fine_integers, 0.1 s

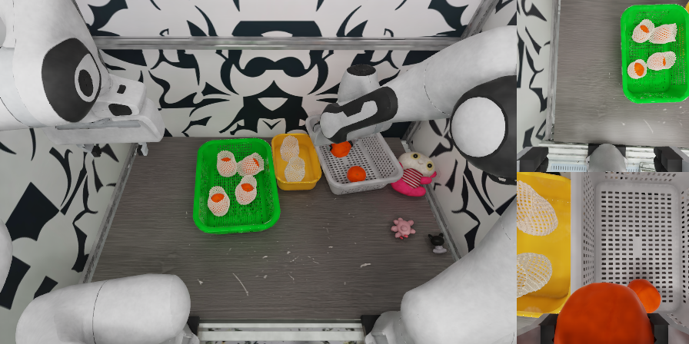R 536 -214 184, 3 -6 -100, 17 -98 6, 60. L 278 337 445, 0 0 -100, 4 -100 0, 78. Camera -103 67 858, 62 -1 -79, -1 -100 1
53646,-21431,18426,30717,2575,339,5965,27812,33682,44462,31393,611,4,7792

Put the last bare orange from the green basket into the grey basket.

57568,-24919,17664,31089,2742,-70,4533,27809,33669,44464,31391,613,4,7800
